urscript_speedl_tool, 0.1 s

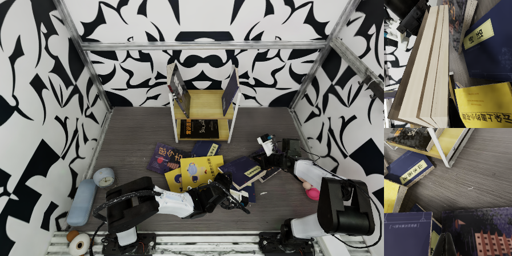R 304 812 463, -53 68 51, 83 27 49, 0. L 159 769 353, 56 35 75, -22 94 -28, 6. Camera 891, 0 78 62, 100 0 0

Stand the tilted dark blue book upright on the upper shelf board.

speedl(in_tool([0.000, 0.000, 0.000, 0.00, 0.00, 0.00]), a=5) # right
rq_move(255) # right
speedl(in_tool([-0.004, -0.001, -0.002, 0.00, 0.00, 0.00]), a=5) # left
rq_move(255) # left
